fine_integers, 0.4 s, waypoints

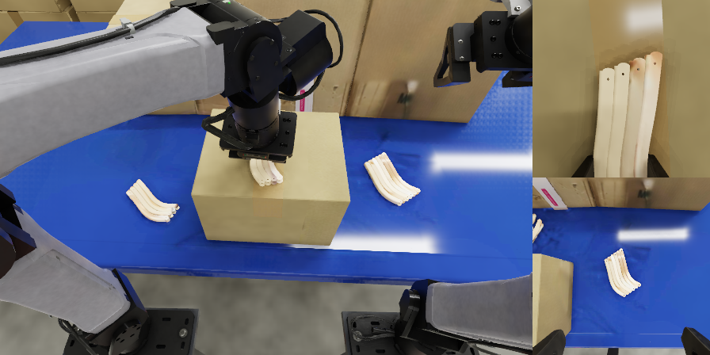R 274 -277 313, 49 -1 -87, -2 -100 0, 92. L 245 16 185, 33 -3 -94, -12 -99 -1, 38. Camera -79 1 556, 59 2 -80, 2 -100 -1
27391,-27684,31272,30363,-313,7989,9200,24514,1564,18451,30780,-1943,5213,3816

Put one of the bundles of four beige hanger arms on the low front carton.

27388,-27682,31277,30363,-313,7991,9200,24976,1694,18602,30758,-1698,5148,3218
